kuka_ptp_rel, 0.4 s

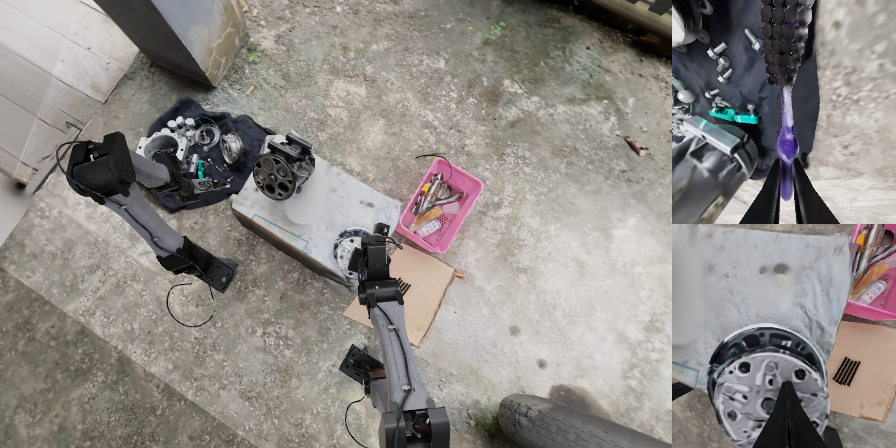R joints 36 90 52 -25 1 23, 285 -98 305, 36 25 -90, 26 -95 -16, 0. L joints 51 127 41 8 -3 97, 179 557 100, 8 20 -98, -71 -67 -20, 13. Camera 188 -55 1119, 15 9 -98, 52 -86 0

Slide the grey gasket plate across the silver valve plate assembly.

R: PTP_REL {A1 1.33, A2 0.59, A3 0.86, A4 -0.27, A5 0.50, A6 1.21}
L: PTP_REL {A1 -1.60, A2 -12.59, A3 -3.18, A4 -9.82, A5 -0.29, A6 -1.41}
L: GRIP(0.0)
